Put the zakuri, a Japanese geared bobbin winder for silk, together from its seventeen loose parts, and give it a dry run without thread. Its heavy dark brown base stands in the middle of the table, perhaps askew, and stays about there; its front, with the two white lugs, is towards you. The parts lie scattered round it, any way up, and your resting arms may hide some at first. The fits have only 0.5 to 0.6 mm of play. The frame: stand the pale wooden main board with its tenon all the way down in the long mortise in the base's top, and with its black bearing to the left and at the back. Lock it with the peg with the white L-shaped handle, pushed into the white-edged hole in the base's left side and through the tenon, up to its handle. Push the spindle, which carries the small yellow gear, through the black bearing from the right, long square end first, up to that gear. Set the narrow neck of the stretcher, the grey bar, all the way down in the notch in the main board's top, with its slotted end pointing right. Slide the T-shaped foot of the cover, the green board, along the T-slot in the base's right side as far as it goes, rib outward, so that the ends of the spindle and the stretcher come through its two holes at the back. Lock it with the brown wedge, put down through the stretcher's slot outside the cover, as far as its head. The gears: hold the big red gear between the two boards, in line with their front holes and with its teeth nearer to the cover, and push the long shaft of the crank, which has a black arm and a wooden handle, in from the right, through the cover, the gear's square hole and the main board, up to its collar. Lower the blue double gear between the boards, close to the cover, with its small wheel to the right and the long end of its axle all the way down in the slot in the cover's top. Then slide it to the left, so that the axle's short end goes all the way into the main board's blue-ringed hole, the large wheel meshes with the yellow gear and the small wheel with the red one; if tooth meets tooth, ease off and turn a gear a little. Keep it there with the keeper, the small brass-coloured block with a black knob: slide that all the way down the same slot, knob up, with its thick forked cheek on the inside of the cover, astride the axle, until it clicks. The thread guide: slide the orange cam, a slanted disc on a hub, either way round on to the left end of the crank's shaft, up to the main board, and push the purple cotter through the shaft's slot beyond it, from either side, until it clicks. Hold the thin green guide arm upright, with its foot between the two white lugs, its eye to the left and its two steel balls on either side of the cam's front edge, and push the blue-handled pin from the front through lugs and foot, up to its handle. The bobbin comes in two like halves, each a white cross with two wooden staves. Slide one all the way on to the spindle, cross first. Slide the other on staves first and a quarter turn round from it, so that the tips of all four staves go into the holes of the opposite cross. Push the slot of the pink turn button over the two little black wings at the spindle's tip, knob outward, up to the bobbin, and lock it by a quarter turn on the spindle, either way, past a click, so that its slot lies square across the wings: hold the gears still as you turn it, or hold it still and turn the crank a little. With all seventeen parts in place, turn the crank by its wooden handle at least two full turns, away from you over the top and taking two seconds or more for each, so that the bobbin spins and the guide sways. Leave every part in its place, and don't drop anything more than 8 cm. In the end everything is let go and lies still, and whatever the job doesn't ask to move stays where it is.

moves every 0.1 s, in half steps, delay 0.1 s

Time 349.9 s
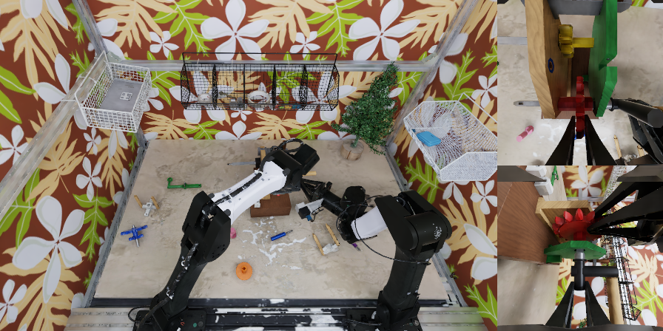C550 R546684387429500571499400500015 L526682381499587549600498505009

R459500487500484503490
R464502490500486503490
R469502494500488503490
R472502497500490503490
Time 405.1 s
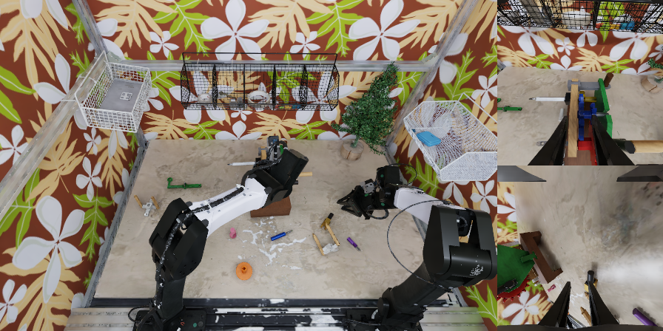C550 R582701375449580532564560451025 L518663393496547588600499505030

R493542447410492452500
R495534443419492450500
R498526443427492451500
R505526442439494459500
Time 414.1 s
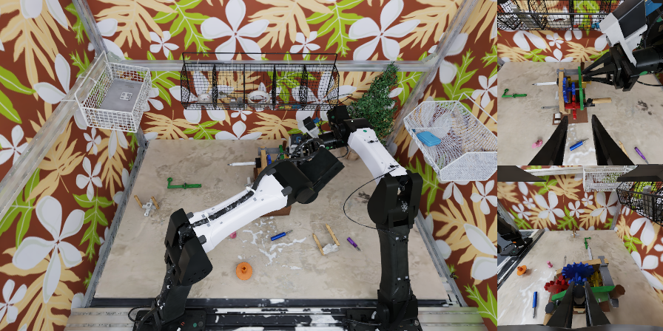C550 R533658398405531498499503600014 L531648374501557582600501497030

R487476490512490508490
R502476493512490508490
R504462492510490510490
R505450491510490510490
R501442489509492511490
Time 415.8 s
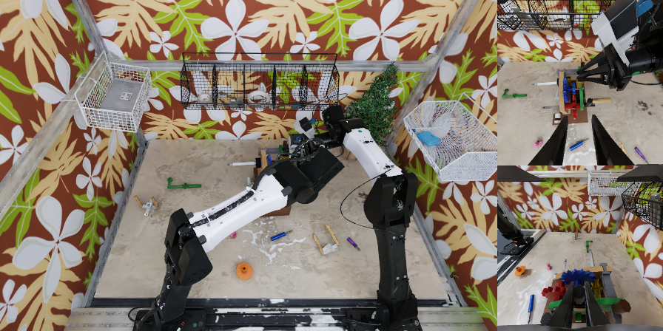C550 R530657398404529495494499600014 L531648374501557582600501498030

R497476493
R497476493
R497476493
R498476494
R498478494
R498478494
R499478496505500503490
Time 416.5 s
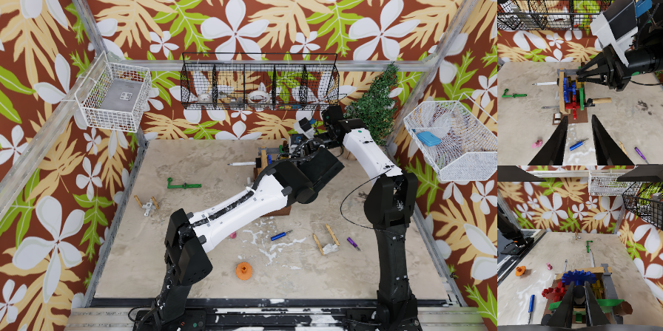C550 R529657397404529494494500600014 L531648374501557582600501498030

R503478497505500503490
R504478499
R504482499
R504486499
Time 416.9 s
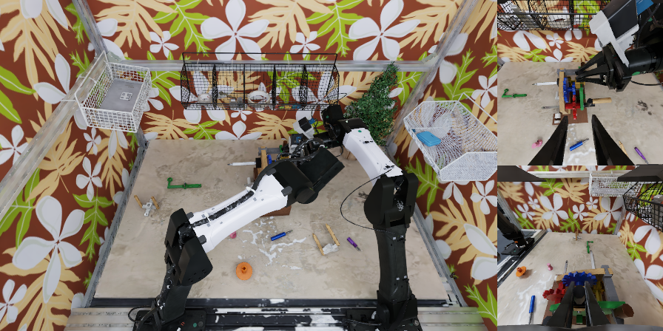C550 R529656397404529494494499600014 L531648374501557582600501498030

R504488499
R502490499
R502494499
hold
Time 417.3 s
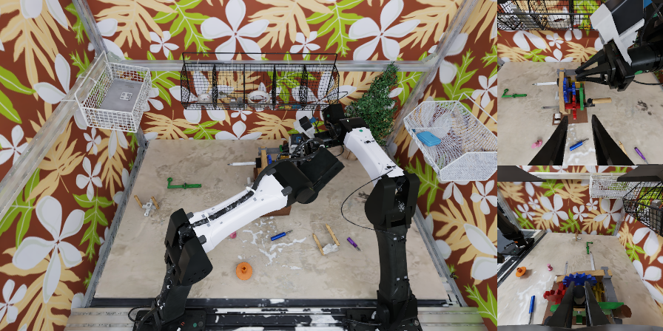C550 R529655397404529495494498600014 L531648374501557582600501498030

hold
hold
hold
hold
hold
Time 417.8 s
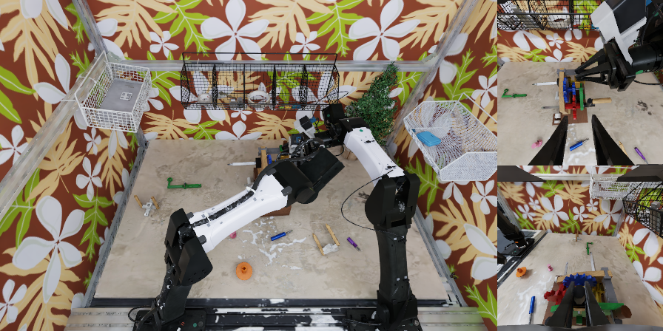C550 R529654397404528494493498600014 L531648374501557582600501498030

hold
R498504501
R497506503502502499490
R497508503502506499490
R498512501500506497490
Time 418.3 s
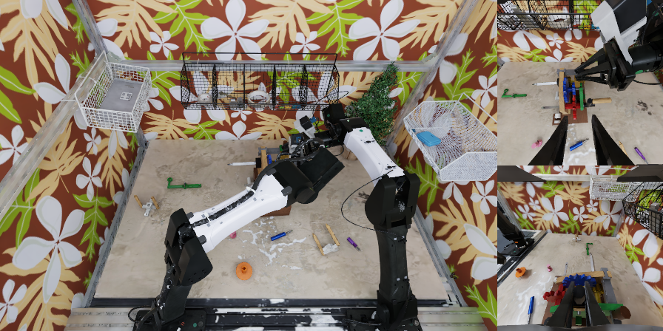C550 R529655397404528495494497600014 L531648374501557582600501498030

R500508503502506499490
R499508508503504497490
R499516506
R499516506
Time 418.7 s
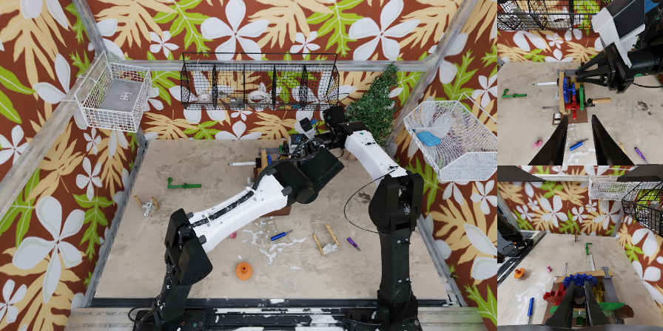C550 R529655396404527496495497600014 L531648374501557582600501498030

R501516504
R500512503
R500512503
R500512503
R500512503
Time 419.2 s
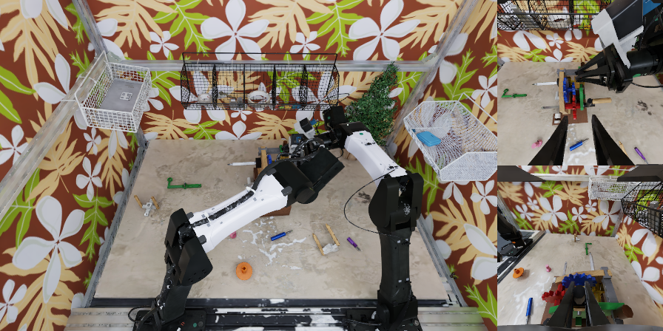C550 R529656397404527496495496600014 L531648374501557582600501498030

R501510502
R500508503
R500506503
R501504502
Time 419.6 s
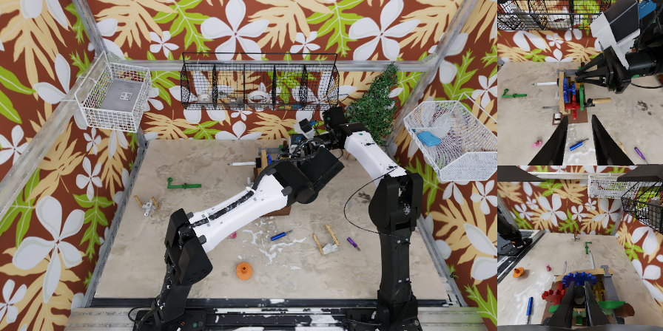C550 R529657397404528497496497600014 L531648374501557582600501498030

hold
hold
hold
hold
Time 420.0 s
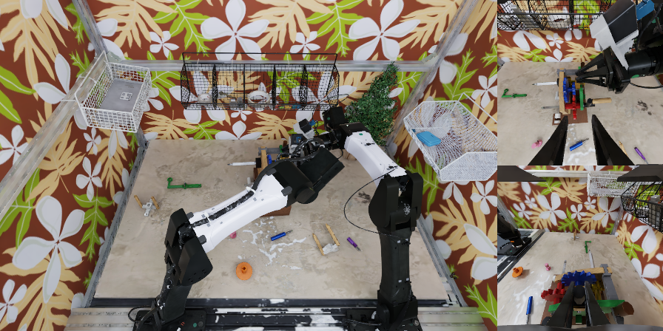C550 R529657397404529497496497600014 L531648374502557582600501498030

R496500498
R495500497
R496500498
R496500498
R496500498
R496500498
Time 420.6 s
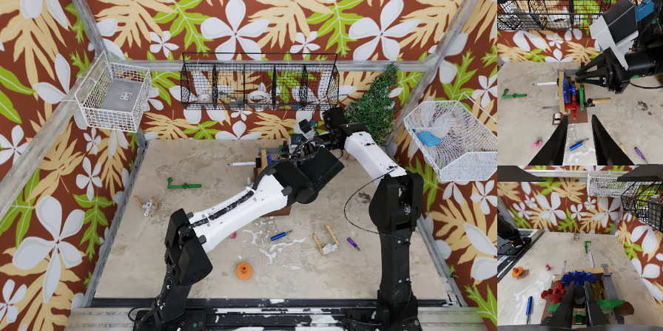C550 R529657397404529497496497600014 L531648374502557582600501498030

R496500498
R496500498
hold
hold
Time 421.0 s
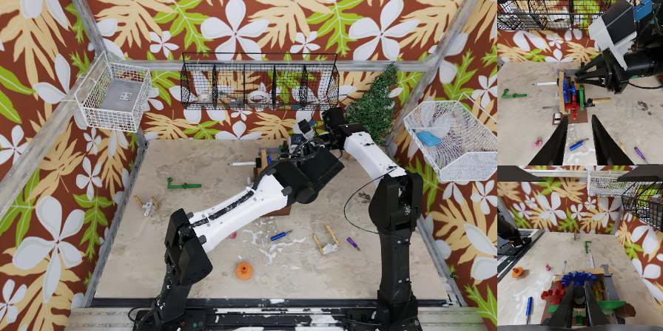C550 R528658397404529497496497600014 L531648374502557582600501497030

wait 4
R501496502
R503494503
R503494503
R501494502
R501494502
R501494502
R501494502
R501496502
hold
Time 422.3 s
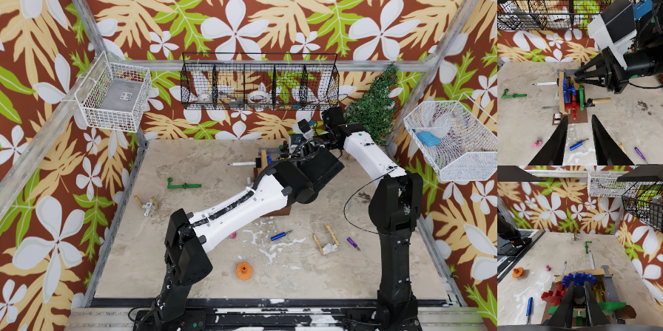C550 R528657397404529497496497600014 L531648374502557582600501497030

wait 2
R501504502
R504506502500498503490
R504508502
R504512502499498506490
R501518502
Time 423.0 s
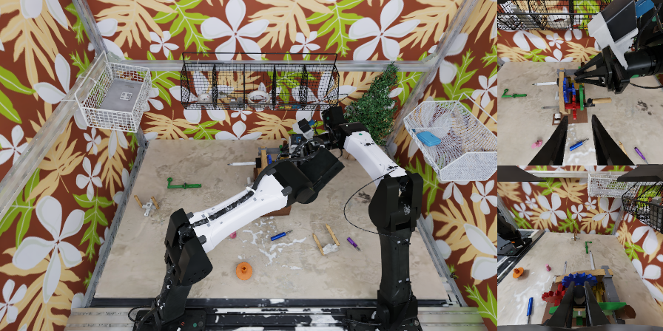C550 R528657396404529497496497600014 L531648374502557582600501497030

R501526502498498504490
R500528500
R503528500496500501490
R503530500
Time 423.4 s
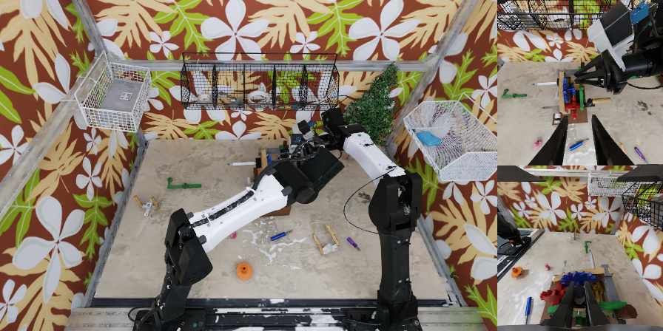C550 R528658397404529497496497600014 L531648374502557582600501497030

R503530500
R503530500
R501530502
R501530502
